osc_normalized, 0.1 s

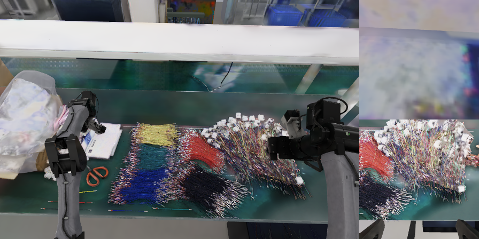R 276 -355 303, 46 -1 -89, -1 -100 1, 92. L 540 502 74, 15 61 -78, -99 7 -14, 30. Camera -70 -17 820, 68 0 -74, 2 -100 2

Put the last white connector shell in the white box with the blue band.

[0.000, 0.000, 0.000, 0.000, 0.000, 0.000, -1.00, 0.000, 0.000, 0.000, 0.000, 0.000, 0.000, 0.41]
